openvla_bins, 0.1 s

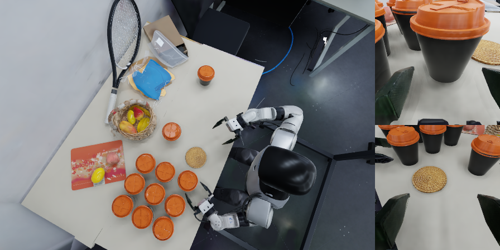R 148 50 855, -80 53 29, -47 -85 25, 81. L 31 301 864, -59 -72 38, 80 -58 15, 81. Camera 955, 0 -27 -96

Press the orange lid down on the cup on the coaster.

128 128 128 128 128 128 255 129 130 126 128 128 129 255
